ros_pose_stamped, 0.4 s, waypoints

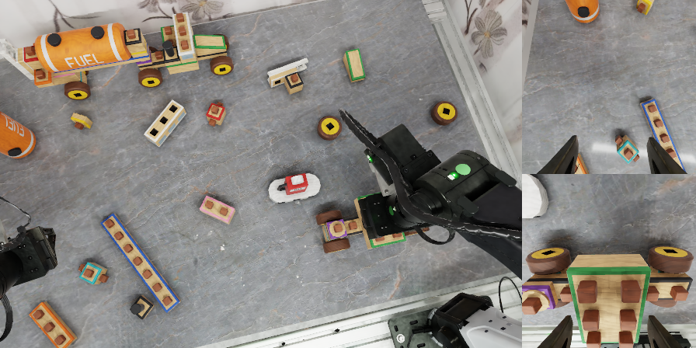R 210 -230 107, 0 -1 -100, -1 -100 1, 69. L 297 359 156, 50 5 -87, 10 -99 0, 65. Camera 162 7 759, 26 -6 -96, -22 -98 0
right_pose: {position: {x: 0.2099, y: -0.2297, z: 0.1069}, orientation: {x: 1.000, y: -0.006, z: -0.002, w: 0.003}}
right_gripper: {position: 0.0687}
left_pose: {position: {x: 0.2966, y: 0.3594, z: 0.1556}, orientation: {x: -0.965, y: -0.050, z: -0.258, w: 0.014}}
left_gripper: {position: 0.0651}

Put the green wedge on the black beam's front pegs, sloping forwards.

right_pose: {position: {x: 0.2106, y: -0.2296, z: 0.1146}, orientation: {x: 1.000, y: -0.006, z: 0.003, w: 0.001}}
right_gripper: {position: 0.0685}
left_pose: {position: {x: 0.2965, y: 0.3593, z: 0.1553}, orientation: {x: -0.965, y: -0.050, z: -0.257, w: 0.014}}
left_gripper: {position: 0.0654}
